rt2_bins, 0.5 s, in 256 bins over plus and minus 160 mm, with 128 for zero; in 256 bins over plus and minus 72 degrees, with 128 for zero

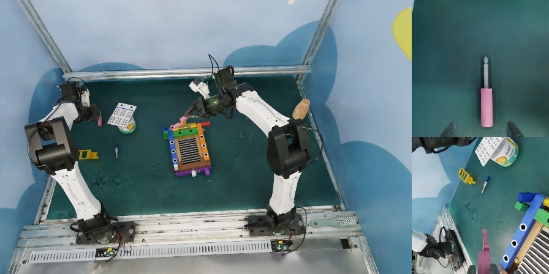R 359 -4 227, 1 87 -50, 47 -45 -76, 10. L 496 432 78, 55 7 -83, 12 -99 0, 41. Camera -196 -40 946, 54 -3 -84, -5 -100 0

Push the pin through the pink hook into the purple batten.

0 128 129 128 128 128 128 255 135 129 138 129 123 127 137
